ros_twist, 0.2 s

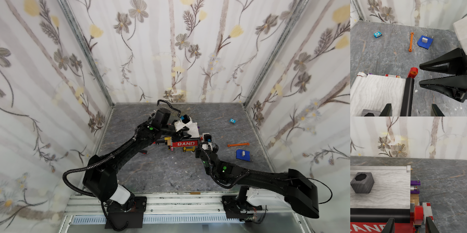R 275 -98 192, 96 8 -26, 9 -100 1, 33. L 292 -17 252, 16 -87 -47, -98 -19 1, 41. Camera -127 63 893, 64 -2 -77, -1 -100 1

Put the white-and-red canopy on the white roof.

right_twist: {linear: {x: -0.020, y: -0.002, z: 0.009}, angular: {x: 0.00, y: 0.00, z: 0.00}}
right_gripper: {position: 0.033}
left_twist: {linear: {x: 0.000, y: 0.000, z: 0.000}, angular: {x: 0.00, y: 0.00, z: 0.00}}
left_gripper: {position: 0.042}
